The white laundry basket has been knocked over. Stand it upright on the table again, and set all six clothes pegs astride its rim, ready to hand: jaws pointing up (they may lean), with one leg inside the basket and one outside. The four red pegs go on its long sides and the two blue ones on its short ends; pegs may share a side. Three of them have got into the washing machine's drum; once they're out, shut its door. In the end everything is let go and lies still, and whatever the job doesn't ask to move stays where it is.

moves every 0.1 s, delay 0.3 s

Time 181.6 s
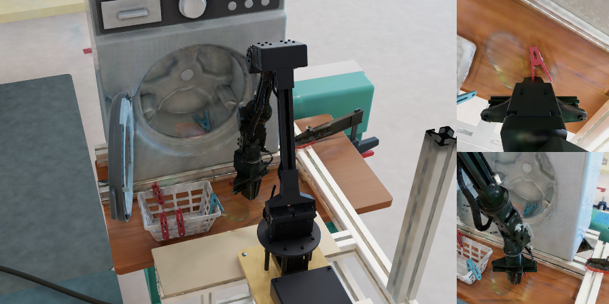C539 R511724484498600501428499431002

hold
hold
hold
hold
R500508501
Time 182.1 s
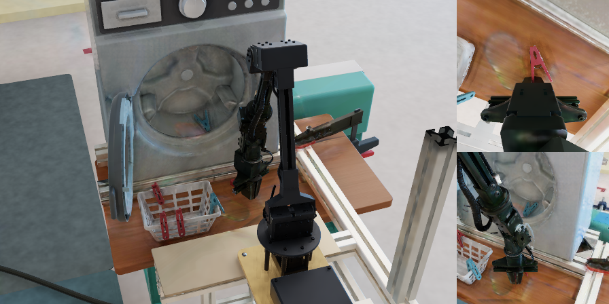C539 R511724484498600502428500431002

R499517502
R499515502
R499510502
R498504504501500500514
R498501503501500500511
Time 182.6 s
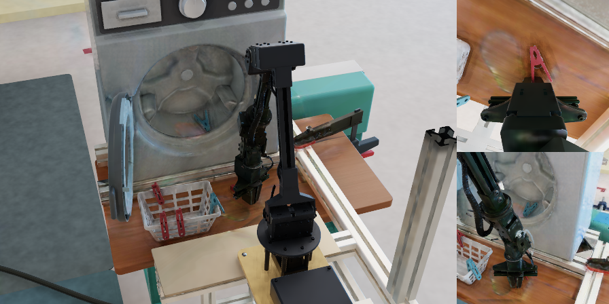C539 R511728484499600501428500430002

R499501502500500500506
R499501502
R499501502
R499501502
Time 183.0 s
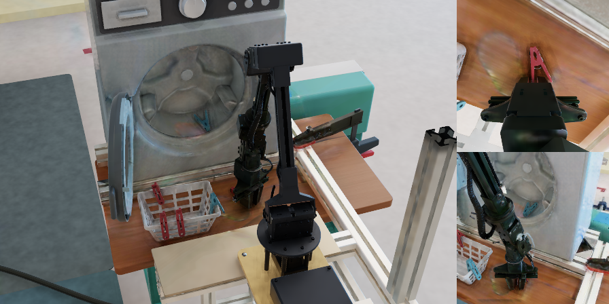C539 R511729484498600501428500430013

R499491501
R498483499
R494484506499495499511
R490488513500492499511
R490493513500492499506
R492495507500494499500
R494496505499494499511
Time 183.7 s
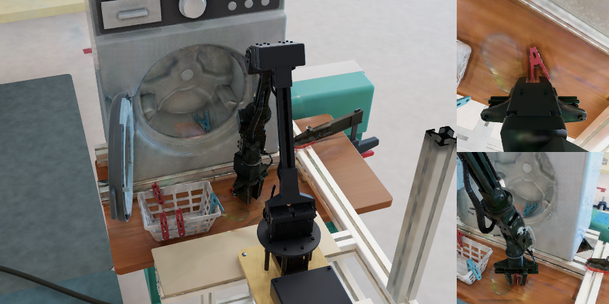C539 R511726486498600500429499430020

R494496505499493499511
R493496506499493499506
R494497505499494498500
R495498505499494498500
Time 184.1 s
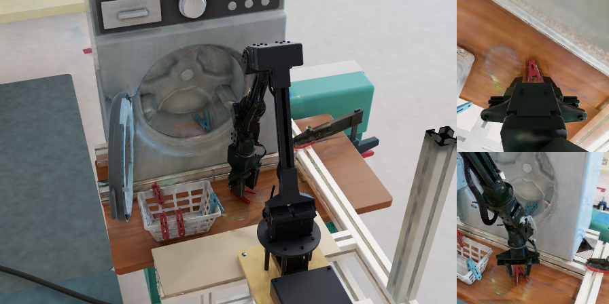C539 R508724490499600501434500425030

R494498504499494499500
R495498503499495499500
R497499500498497499500
hold
